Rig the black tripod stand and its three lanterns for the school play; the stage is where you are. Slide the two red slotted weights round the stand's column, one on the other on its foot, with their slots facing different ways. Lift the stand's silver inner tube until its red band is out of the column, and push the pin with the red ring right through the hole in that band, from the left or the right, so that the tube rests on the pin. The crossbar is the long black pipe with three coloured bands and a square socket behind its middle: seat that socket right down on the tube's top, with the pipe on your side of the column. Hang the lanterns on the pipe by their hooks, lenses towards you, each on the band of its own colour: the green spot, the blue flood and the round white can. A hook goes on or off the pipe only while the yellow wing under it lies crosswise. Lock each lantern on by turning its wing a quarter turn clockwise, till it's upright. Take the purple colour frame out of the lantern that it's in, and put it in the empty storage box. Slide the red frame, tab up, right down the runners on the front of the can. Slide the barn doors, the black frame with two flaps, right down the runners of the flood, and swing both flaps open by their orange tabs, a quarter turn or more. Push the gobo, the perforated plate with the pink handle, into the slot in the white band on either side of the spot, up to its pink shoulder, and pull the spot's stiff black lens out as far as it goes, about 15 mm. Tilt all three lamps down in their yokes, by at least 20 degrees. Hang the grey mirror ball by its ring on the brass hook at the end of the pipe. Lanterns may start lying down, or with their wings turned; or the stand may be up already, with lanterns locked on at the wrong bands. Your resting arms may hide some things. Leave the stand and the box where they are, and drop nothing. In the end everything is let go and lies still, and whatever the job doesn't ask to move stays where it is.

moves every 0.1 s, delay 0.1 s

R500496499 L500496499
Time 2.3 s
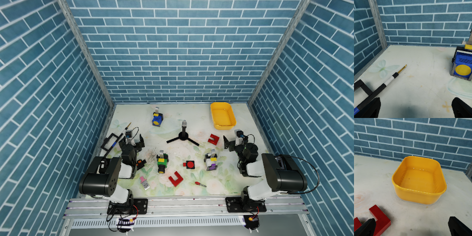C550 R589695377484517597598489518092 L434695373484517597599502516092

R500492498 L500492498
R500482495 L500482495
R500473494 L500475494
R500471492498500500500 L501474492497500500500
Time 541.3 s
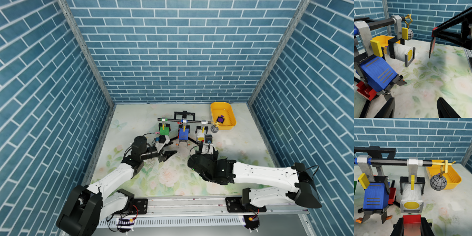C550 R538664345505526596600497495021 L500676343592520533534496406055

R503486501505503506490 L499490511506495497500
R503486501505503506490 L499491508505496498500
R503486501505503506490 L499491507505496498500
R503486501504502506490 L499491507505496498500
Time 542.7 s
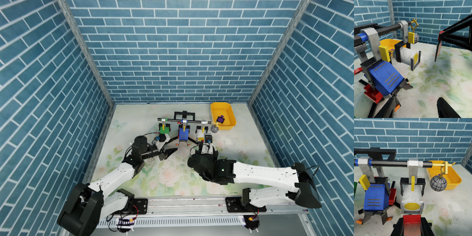C550 R538664346505525597600497495021 L500674346591517538538499408055

R504487501504503507490 L500498501
R504487501504503507490
R504487501504502506490
R504487501504502506490
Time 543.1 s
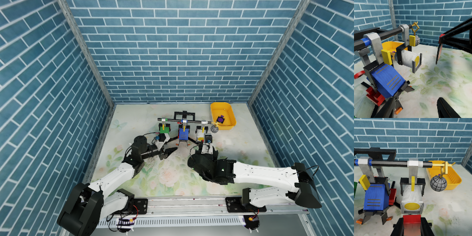C550 R538664346505525597600497495021 L500673346591515539539501408055

R504487501504503507490
R504487500504503507490
R504487500504503507490
R504487501504502507490
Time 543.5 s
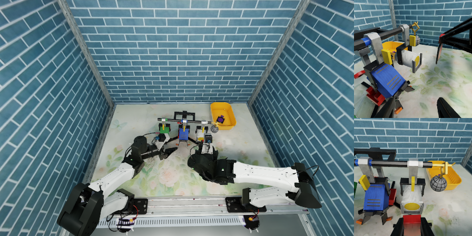C550 R538664346505525597600497495021 L500673346591515539539501408055

R503487501504502507490
R503487501504502507490
R504487500504503507490
R504488500504502506490
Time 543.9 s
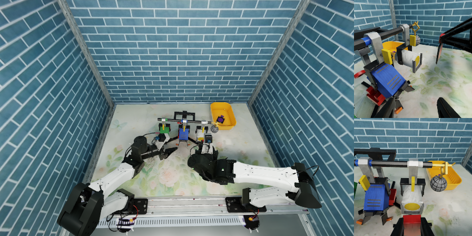C550 R538664346505525597600497495021 L500673346591515539539501408055

R504488500504502506490
R504487500504502506490
R504487500504503507490
R503487500504502507490
R504487500504502507490
R503487500504502506490
R503487500504503507490
R504487500504503507490
R504487500504502507490
R503487500504502507490
R503487500504502507490
R503487500504502507490
R503487500504502507490
R503487500504502507490
R503487500504502507490
R503487500504502507490
R504487500504502506490
R503490500503502505490
R502494500502502503490
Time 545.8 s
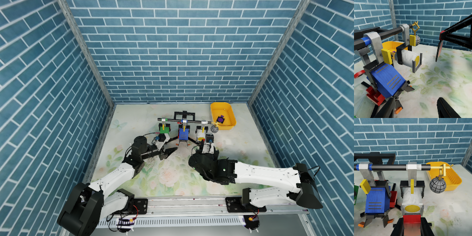C550 R539662346505524597600501494021 L500673346591515539539501408055

R501497500
R500498500
hold
hold
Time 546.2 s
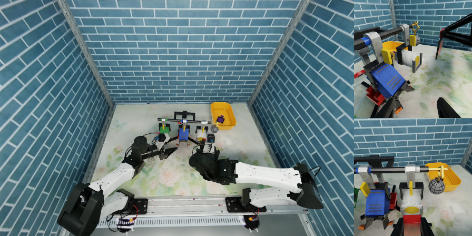C550 R539661346506523597600502493021 L500673346591515539539501408055

hold
hold
R500499504
R500499508
R499499513
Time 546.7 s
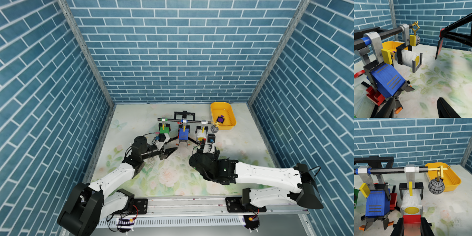C550 R539661346507522597600503492021 L500673346591515539539501408055

R499501517500499499490
R497503521500498498490
R494506523499497497490
R492505516499496497490
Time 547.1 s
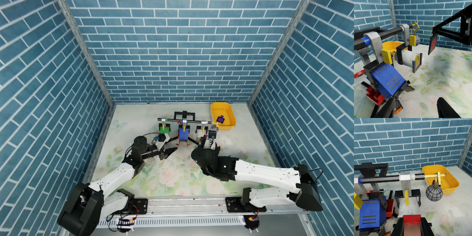C550 R541660352511521597599504488021 L500673346591515539539501408055

R490505515499495498490
R491505514499495498490
R492505513499495498490
R492508511499495498490
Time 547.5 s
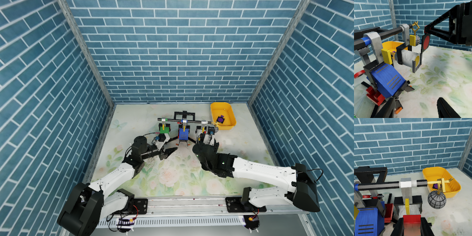C550 R541660356511520597599503488021 L500673346591515539539501408055

R492509509498495498490
R493509507498496498490
R493510506498496499490
R493511505499496499490
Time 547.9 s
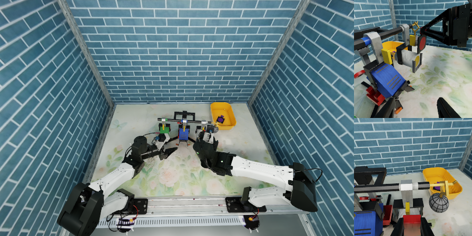C550 R541661359511520597599502489021 L500673346591515539539501408055

R493510504499496499490
R494511505499496499490
R494510505499496499490
R494509504499496499490
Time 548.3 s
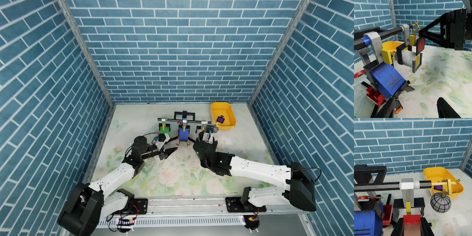C550 R541663360511520597599502489021 L500673346591515539539501408055

R493508503498496499490
R493506502498496499490
R494506502499496499490
R494505502499496500490
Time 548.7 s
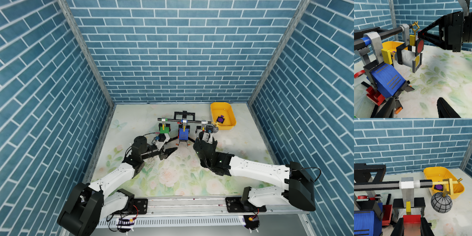C550 R541664360510520597599501489021 L500673346591515539539501408055

R494505502499496499490
R495506502498497499490
R495506501498497499490
R495506501498497499490
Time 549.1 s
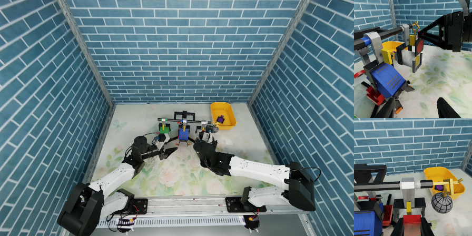C550 R540663360510520597599502489021 L500673346591515539539501408055

R495506501498497499490
R495506501498497499490
R495506501498497499490
R495506501498497499490
R495506501498497499490
R496505501499497499490
R497504501
R498502501
hold
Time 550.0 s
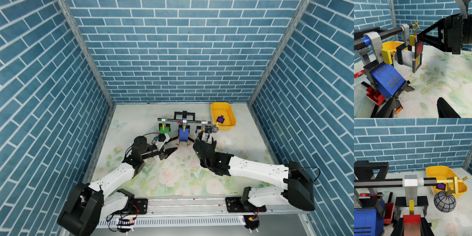C550 R540665360508521597600501491021 L500673346591515539539501408055

hold
hold
R500501502
R501501504
